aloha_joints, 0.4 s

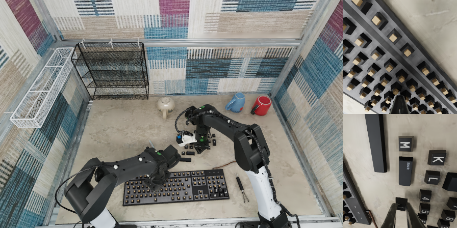R joints 31 133 111 -76 -6 -55, 346 -77 35, -19 2 -98, 98 -7 -19, 14. L joints -46 94 54 -51 0 -93, 182 120 29, -3 1 -100, 74 -68 -3, 0. Camera -117 55 899, 63 0 -78, -2 -100 -2
[-0.794, 1.641, 0.942, -0.895, -0.004, -1.621, 0.00, 0.534, 2.314, 1.929, -1.328, -0.103, -0.962, 0.15]

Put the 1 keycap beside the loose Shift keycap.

[-0.796, 1.669, 0.905, -0.806, -0.008, -1.617, 0.00, 0.537, 2.319, 1.880, -1.267, -0.084, -0.974, 0.00]
